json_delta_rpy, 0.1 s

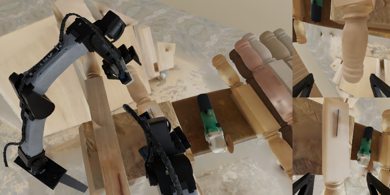R 264 -104 263, 52 17 -84, 77 -53 37, 93. L 444 144 256, 27 -41 -87, -73 50 -47, 93. Camera 55 -158 912, 42 25 -87, 50 -86 0

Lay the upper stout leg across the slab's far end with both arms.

{"right": {"grip": 1.00}, "left": {"position": {"x": 0.1, "y": 0.1, "z": 0.5}}}
